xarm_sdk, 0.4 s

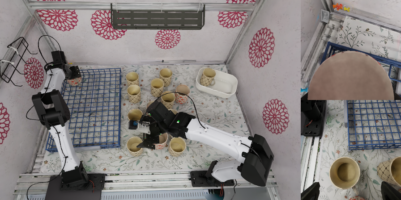R 163 35 178, 0 69 -72, 100 1 1, 91. L 587 456 89, 54 18 -82, 33 -95 1, 81. Camera -104 0 913, 52 -2 -85, -3 -100 1
right.set_servo_cartesian([162.7, 35.4, 178.2, 178.9, -43.7, 91.3])
right.set_gripper_position(847)
left.set_servo_cartesian([587.4, 455.7, 89.4, 179.0, -34.9, 19.6])
left.set_gripper_position(752)

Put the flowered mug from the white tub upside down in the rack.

right.set_servo_cartesian([153.4, 19.9, 147.6, 180.8, -34.4, 90.9])
right.set_gripper_position(850)
left.set_servo_cartesian([585.4, 453.6, 93.4, 178.5, -34.8, 19.7])
left.set_gripper_position(378)
